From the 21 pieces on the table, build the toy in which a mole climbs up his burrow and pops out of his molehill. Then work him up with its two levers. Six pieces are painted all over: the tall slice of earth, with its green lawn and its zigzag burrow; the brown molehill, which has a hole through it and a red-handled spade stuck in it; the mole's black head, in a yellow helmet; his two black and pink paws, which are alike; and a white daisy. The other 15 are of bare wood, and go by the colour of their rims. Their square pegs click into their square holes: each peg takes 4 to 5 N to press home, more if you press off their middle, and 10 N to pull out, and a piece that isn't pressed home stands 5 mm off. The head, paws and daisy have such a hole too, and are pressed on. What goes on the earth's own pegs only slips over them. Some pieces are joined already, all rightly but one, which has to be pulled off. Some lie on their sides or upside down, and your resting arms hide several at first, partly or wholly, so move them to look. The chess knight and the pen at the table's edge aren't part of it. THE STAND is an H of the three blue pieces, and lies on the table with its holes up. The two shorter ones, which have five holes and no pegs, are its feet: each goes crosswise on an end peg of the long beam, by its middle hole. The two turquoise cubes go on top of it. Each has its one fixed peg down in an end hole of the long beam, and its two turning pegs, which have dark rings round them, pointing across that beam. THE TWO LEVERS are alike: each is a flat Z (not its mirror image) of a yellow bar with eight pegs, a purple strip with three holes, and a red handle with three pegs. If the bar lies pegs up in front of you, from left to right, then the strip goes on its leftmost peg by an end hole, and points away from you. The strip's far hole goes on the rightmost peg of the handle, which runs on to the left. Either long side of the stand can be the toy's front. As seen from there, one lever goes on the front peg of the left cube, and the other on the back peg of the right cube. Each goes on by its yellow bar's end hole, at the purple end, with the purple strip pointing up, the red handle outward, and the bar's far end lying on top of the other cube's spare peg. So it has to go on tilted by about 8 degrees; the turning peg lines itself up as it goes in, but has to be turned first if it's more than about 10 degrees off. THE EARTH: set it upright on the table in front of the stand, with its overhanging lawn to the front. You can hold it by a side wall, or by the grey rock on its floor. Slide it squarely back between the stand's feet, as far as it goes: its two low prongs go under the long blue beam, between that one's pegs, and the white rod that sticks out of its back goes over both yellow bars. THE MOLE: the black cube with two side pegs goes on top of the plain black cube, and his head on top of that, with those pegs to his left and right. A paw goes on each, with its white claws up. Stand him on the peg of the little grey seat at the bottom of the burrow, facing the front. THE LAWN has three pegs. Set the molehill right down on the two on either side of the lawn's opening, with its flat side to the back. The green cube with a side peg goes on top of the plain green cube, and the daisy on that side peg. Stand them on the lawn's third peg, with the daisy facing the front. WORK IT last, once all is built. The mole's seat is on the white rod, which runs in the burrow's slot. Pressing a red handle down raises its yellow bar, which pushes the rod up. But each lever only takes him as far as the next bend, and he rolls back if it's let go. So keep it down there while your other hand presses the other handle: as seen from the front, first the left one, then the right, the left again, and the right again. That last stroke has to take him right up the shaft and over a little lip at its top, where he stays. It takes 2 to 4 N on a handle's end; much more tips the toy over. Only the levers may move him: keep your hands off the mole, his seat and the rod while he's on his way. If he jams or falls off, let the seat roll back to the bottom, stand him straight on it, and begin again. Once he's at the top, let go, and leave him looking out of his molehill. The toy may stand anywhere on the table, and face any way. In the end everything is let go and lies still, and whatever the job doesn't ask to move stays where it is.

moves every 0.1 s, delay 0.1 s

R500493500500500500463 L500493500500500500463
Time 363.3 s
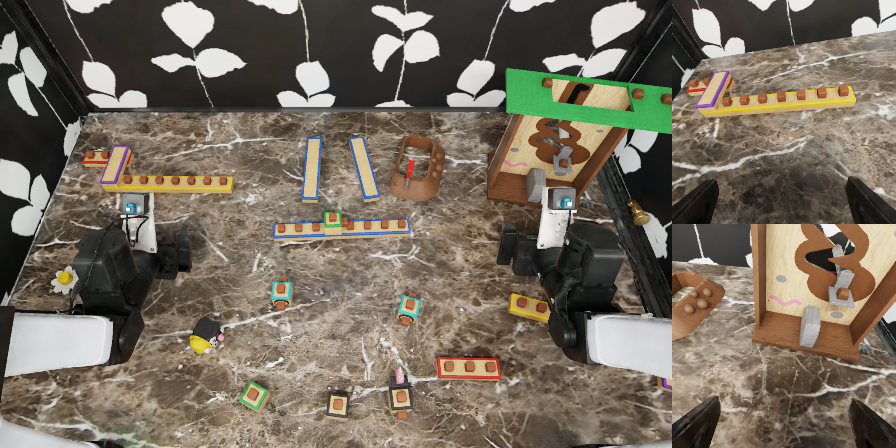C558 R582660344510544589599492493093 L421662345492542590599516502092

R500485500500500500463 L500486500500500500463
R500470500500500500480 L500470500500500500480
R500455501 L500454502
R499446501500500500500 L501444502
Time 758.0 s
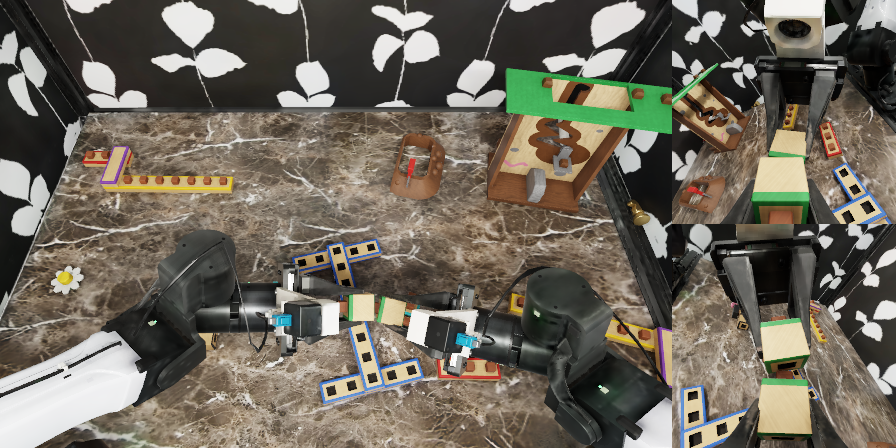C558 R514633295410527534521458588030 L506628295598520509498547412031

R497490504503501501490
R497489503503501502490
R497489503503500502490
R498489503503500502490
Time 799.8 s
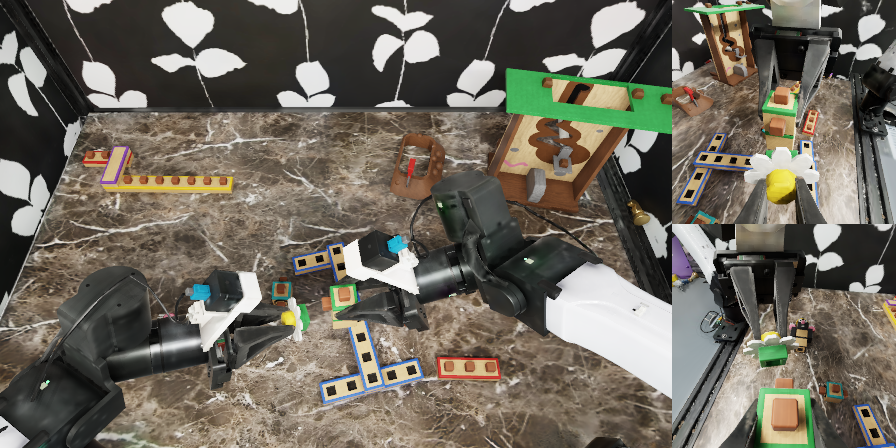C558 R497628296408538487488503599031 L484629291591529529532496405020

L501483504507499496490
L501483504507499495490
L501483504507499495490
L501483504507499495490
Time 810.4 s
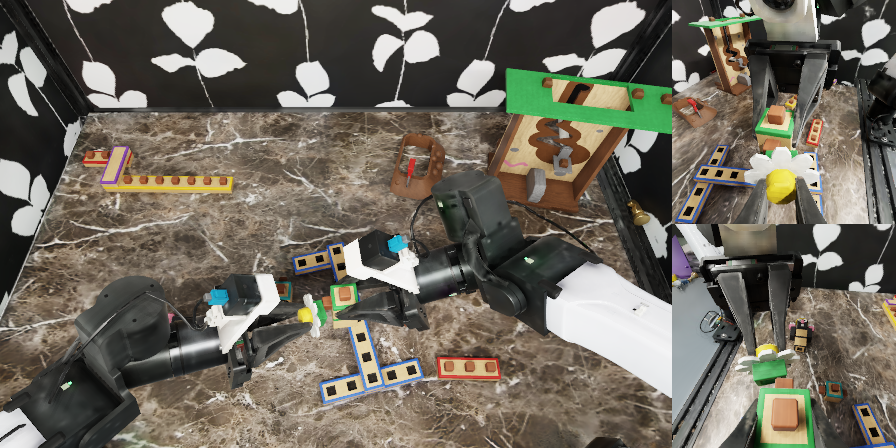C558 R498628296408538488488503599031 L489627291591525533534500406020

L504487503503500497490
L503487502503500498490
L503487502503500498490
L503487502503500497490
L503487502503500497490
L503487502503500498490
L503487502504500498490
L503487502504500498490
L503487502504500498490
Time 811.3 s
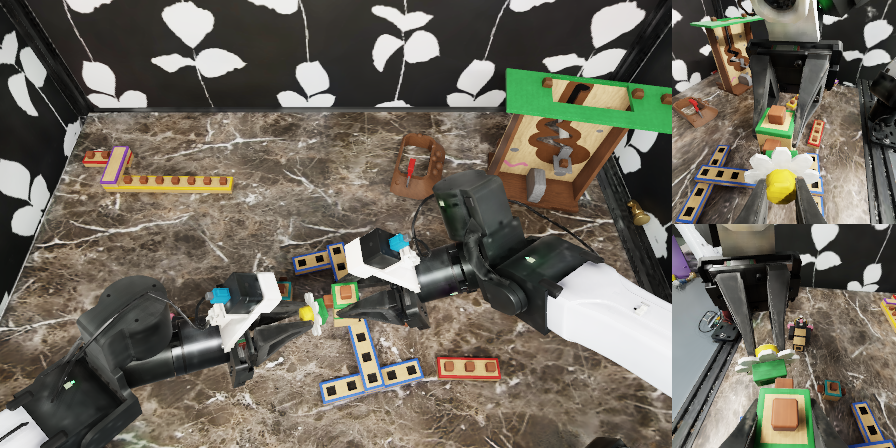C558 R498628296408538488489503599031 L489627292591525533534500406020

L503487502503500497490
L503487502503500497490
L503487502503500497490
L503487502504500497490
L495494500502500499490
L488501499500500500490
L485498500500502500490
L483496500501503500490
L483500497500504501490
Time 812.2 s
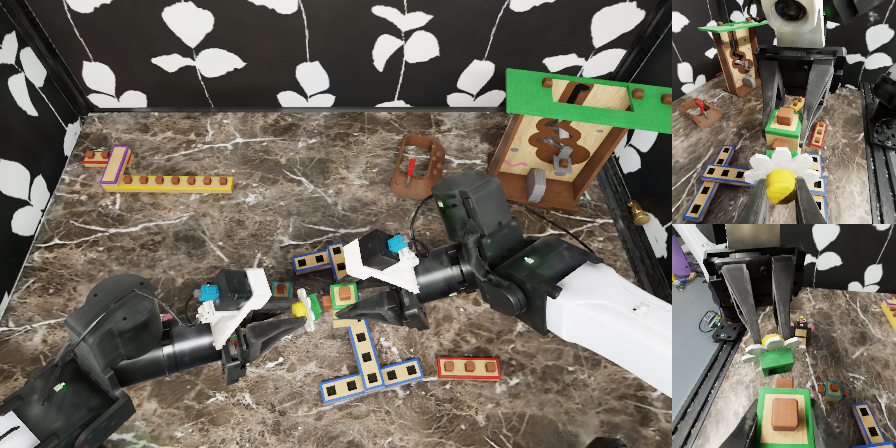C558 R498628296408538488488503599031 L486626293591524535536500407020

L485501494500505501490
L489500492500505501490
L494501492500505501490
L496502493500504501490
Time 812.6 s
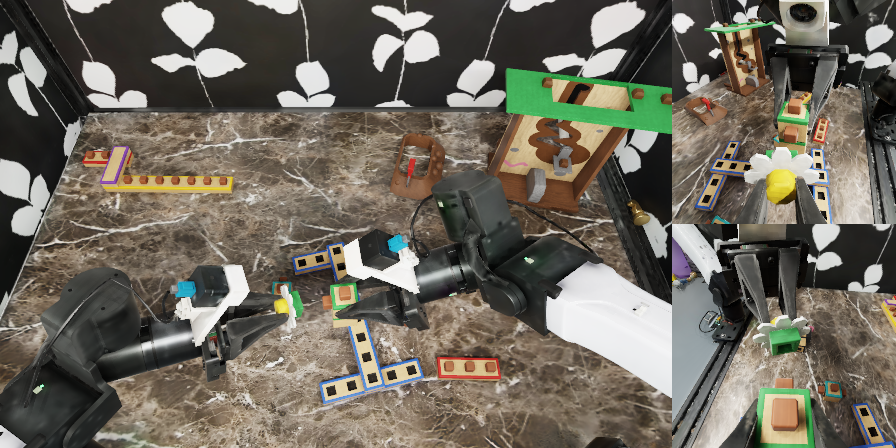C558 R498628296408538488488503599031 L482625293591523534535500406020

L500501495
L503501497
L507501498
L508500500
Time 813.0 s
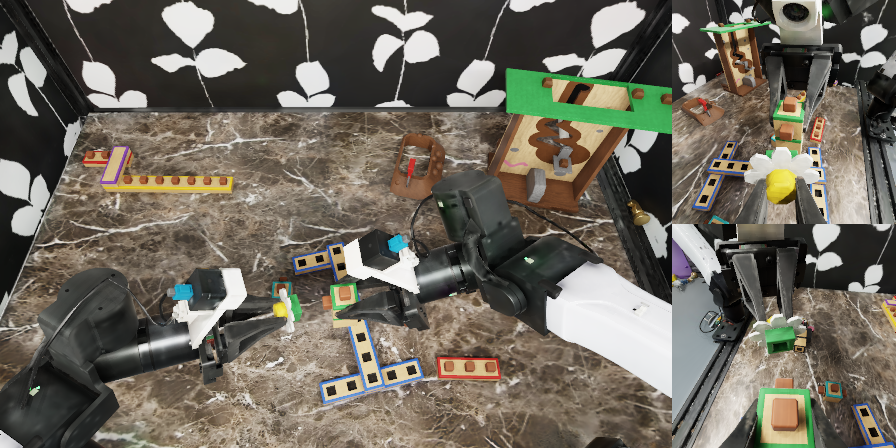C558 R498628296408538488488503599031 L482625292592523532533500406020

L507499502
L506497504
L506495504
L504494504
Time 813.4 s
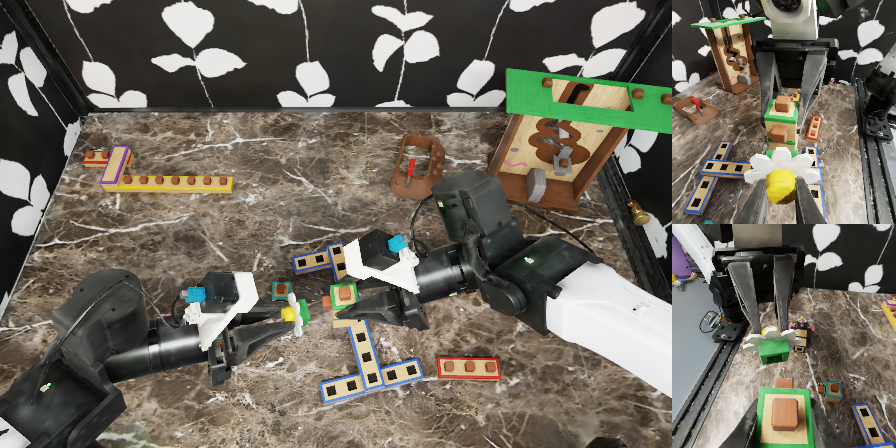C558 R498628296408538488488503599031 L484627291592525530532500405020

L502494504
L501493504
L500493503
L501494503
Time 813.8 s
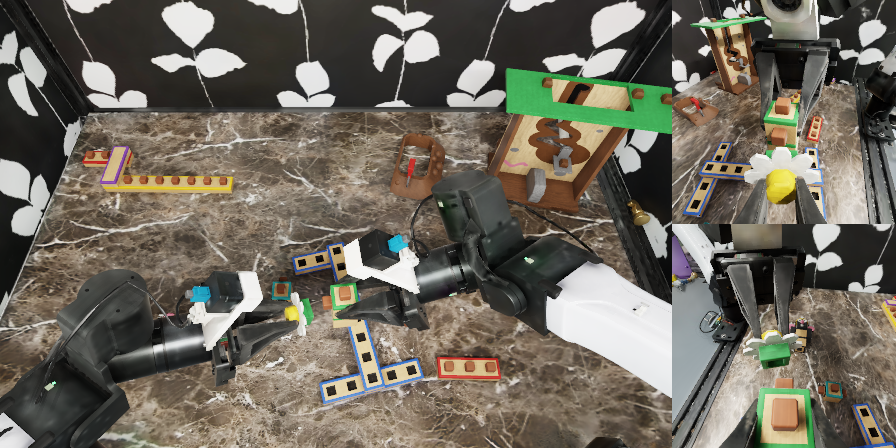C558 R498628296408538488488503599031 L485627292592525531532500405020

L501494502
L500494502
L500494502
L500494502
L500494502
L500494502
L500494502
L500494502
L500494502
L500495502
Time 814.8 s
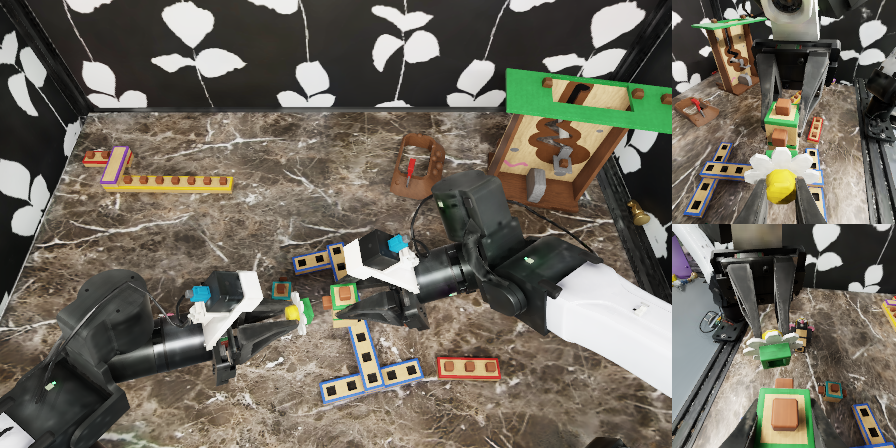C558 R498628296408538488488503599031 L485627292592525531532500405020

L500496501
L500498501
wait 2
L504498500500499499490
L508498500
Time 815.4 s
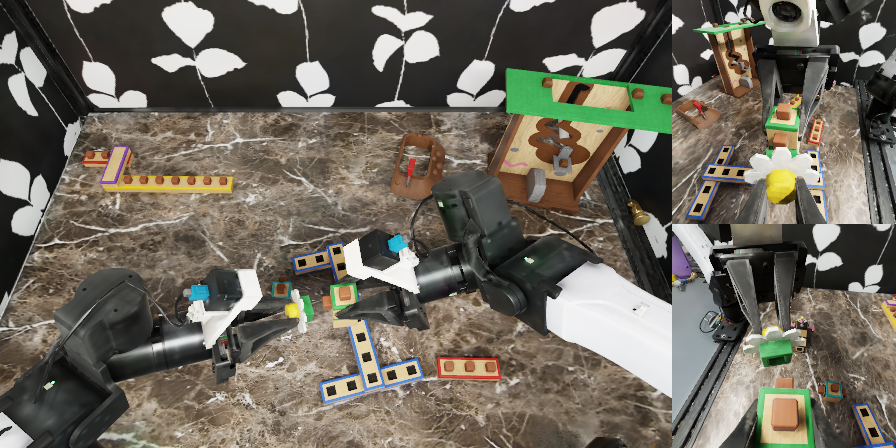C558 R498628296408538488488503599031 L485625292592524532533501405020

L508498500500498499490
L508500502
L507499503
L507500503
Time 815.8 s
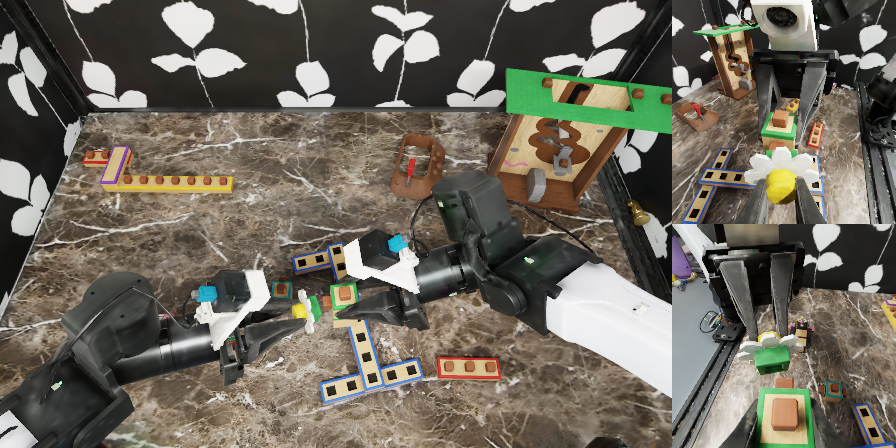C558 R498628296408538488488503599031 L488625292592523532533501406020

L507499503
L507498503
L505498502
L503498501
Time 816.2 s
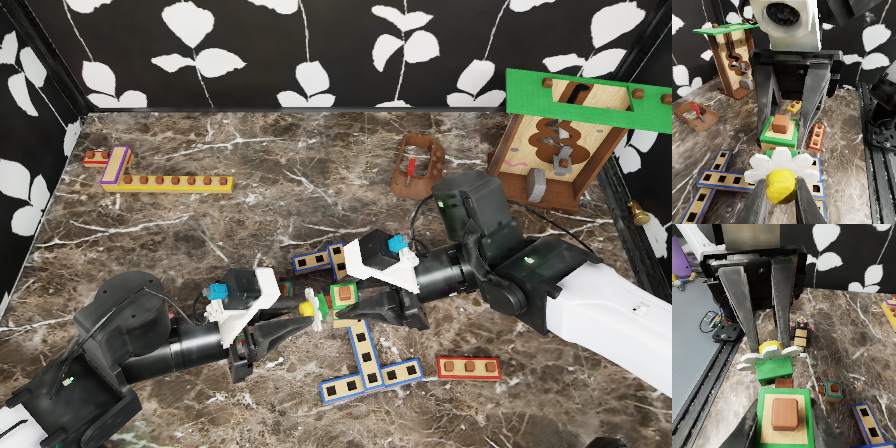C558 R498628296408538488488503599031 L490625293591524533534501406020

L502498500
L502499499
L502499499
L502499499
L502499499
L502499499
L502499499
L502499499
L502499499
L502499499
L502498499
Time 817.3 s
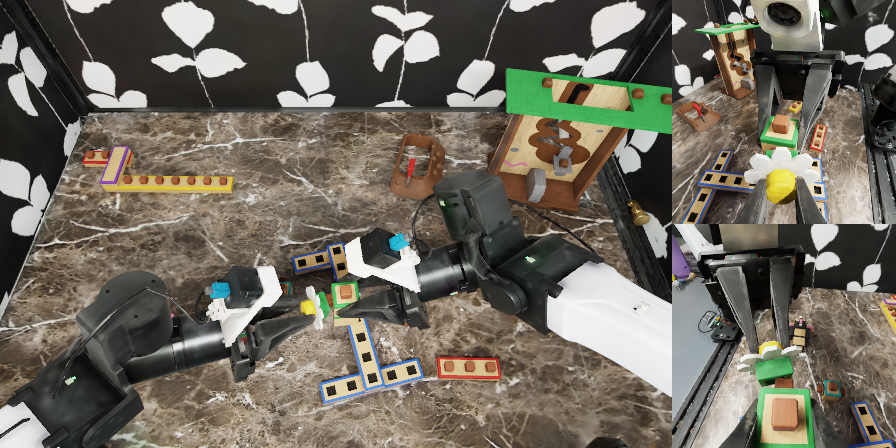C558 R498628297408538488489503599031 L490626293591524534535501406020

L501498499
L501498499
R498498492499497501490 L498503509499499500490
R497496486497494502490 L495509518497497501490
R497495486497494503490 L495508517497498501490
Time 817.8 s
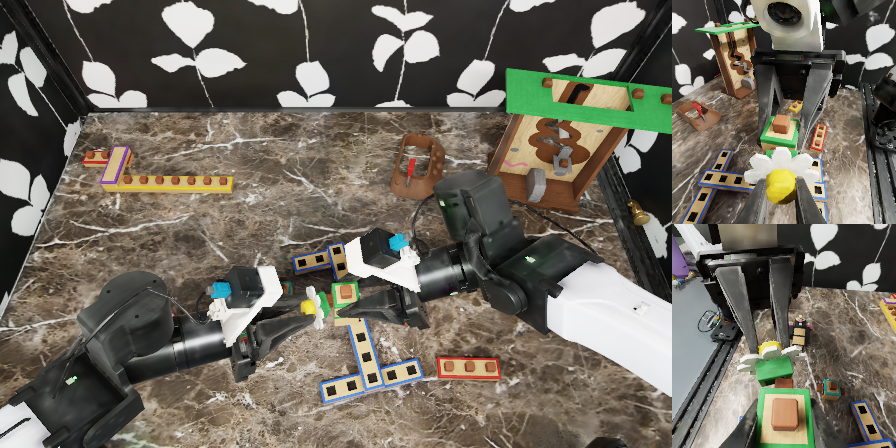C558 R498628297408539489489503599031 L490626293591524534535500406020

R497494486498494504490 L496505512504498502490
R497492486498493504490 L496503508511497502490
R496489489500494505490 L495508506506497503490
R496486491501494506490 L495513503499498503490
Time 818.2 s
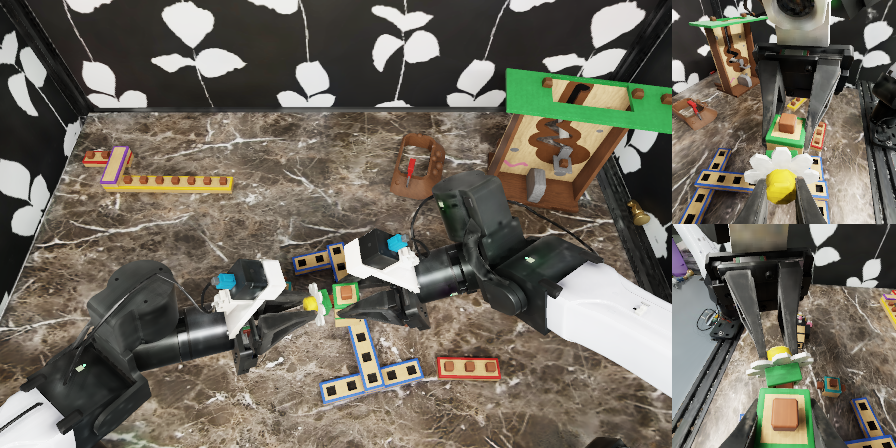C558 R498629297409539489490504599031 L490627295592525531533499405020

R495483493503495507490 L495518501492498504490
R495480496504495508490 L496522497487499504490
R495480496504495508490 L496522497494500505490
R495480496504495508490 L495521497502500506490
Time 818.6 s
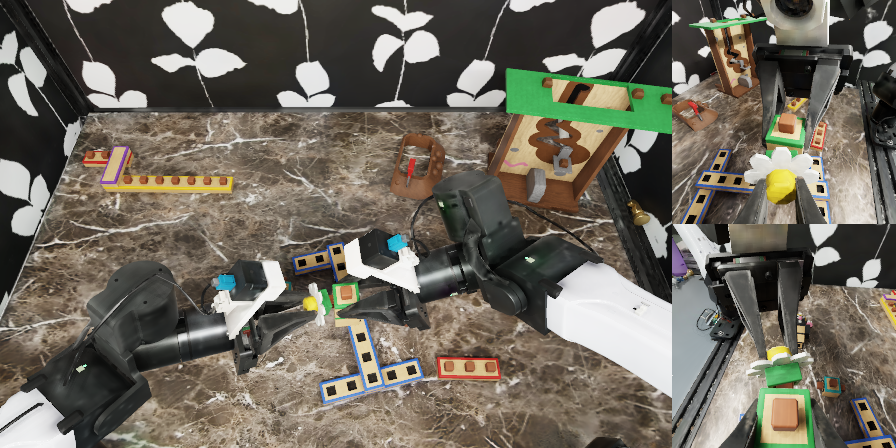C558 R498629297409539489490504599031 L490627295592525532533499405020

R495482493503495507490 L495518500500499505490
R495483492502494507490 L494516502497497504490
R496485491501494507490 L494515505493496503490
R496485490501494506490 L494513504493496503490
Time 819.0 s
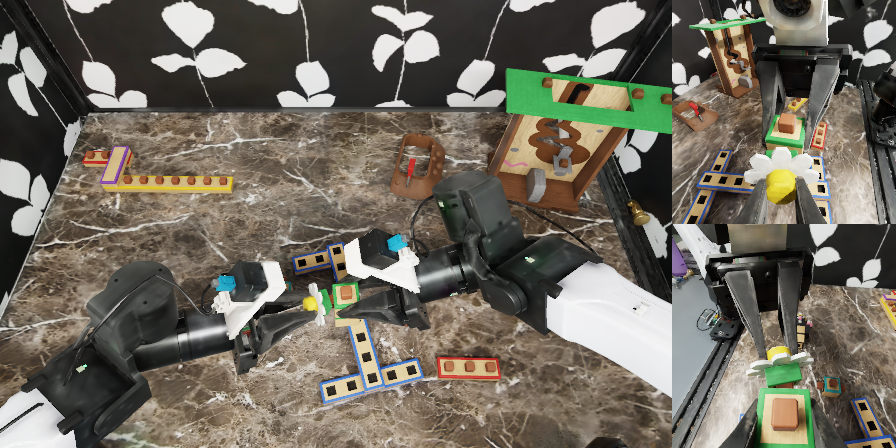C558 R498629297409539489490504599031 L490627295592525532532501405020

R496487492501495506490 L496511502495498503490
R497490494501496505490 L497507501498499502490
R498492496501497504490 L498505500500500501490
R498492496501497504490 L498505500
R498492496501497504490 L498506501
R498492496501497504490 L497506501
R498492496501497504490 L497506501
R498492496501497504490 L497506501
R498492496501497504490 L497506501
R498492496501497504490 L497506501
R498493496501497503490 L498507501
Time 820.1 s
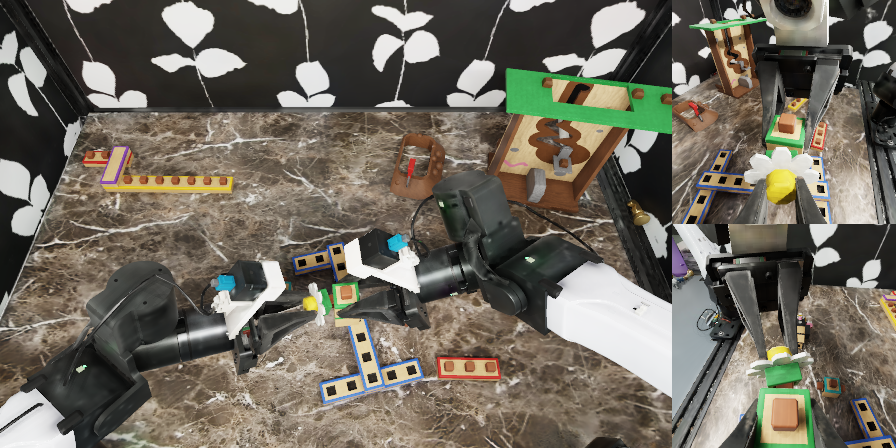C558 R498629297409539489490504599031 L490627295592524532533500405020

R498494496501497503490 L498507501
R498495496500498502490 L498508501
R498495496 L497507501
R498496496 L498507501
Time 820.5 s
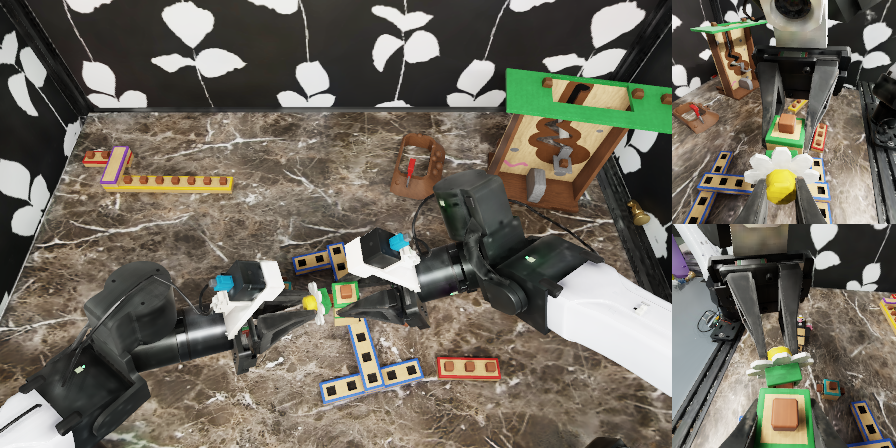C558 R498628297408538489489503599031 L490627295592524532533501405020

R499496496 L498507501
R499496496 L498508501
R499496496 L498507501
R499496496 L498507501
R499496496 L498507501
R499496496 L498507501
R499496496 L498507501
R498493494500497503490 L497510503498501500490
R497490492501496504490 L497514506498502498490
R497492493501496503490 L499512506499507493490
R498495493500497502490 L500510503501511490490
R497497493500497501490 L501508500501513488490
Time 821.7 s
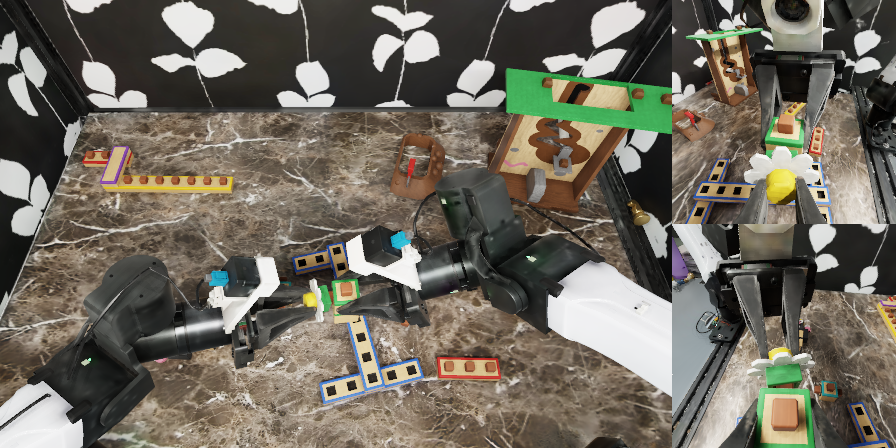C558 R498627297408537489489502599031 L491626296595518526527500404020

R497499494500498501490 L502505498502513487490
R497499494 L502504497502511489490
R497500495 L502503497501509491490
R495497493500497501490 L503503496500505496490
